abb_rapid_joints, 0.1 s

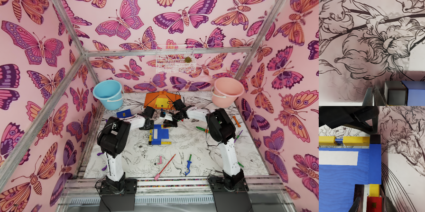R joints 30 129 89 -25 -38 -53, 382 32 40, -2 71 -71, 100 1 -2, 27. L joints -25 111 64 -24 -9 -23, 381 159 17, 37 1 -93, 1 -100 0, 2. Camera -118 65 872, 63 0 -78, -2 -100 -2
T_ROB_R: MoveAbsJ [29.9,129.2,89.0,-25.1,-38.3,-52.6], vmax, fine, tool0;
T_ROB_R: g_MoveTo 26.6;
T_ROB_L: MoveAbsJ [-25.4,110.6,64.3,-23.8,-9.3,-22.9], vmax, fine, tool0;
T_ROB_L: g_MoveTo 2.3;

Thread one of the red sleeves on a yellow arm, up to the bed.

T_ROB_R: MoveAbsJ [30.1,127.0,89.6,-25.4,-39.9,-52.7], vmax, fine, tool0;
T_ROB_R: g_MoveTo 26.7;
T_ROB_L: g_MoveTo 2.5;
